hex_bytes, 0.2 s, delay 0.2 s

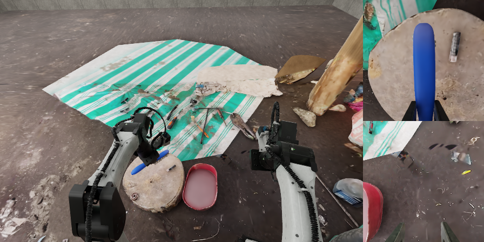R 264 578 325, 2 89 46, 100 1 -7, 40. L -146 656 385, 15 98 15, 63 2 -78, 20. Camera 813, -2 73 68, 100 3 0

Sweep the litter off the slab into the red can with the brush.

8008008008008008009347F07F87FC7FB7F97E8FFF
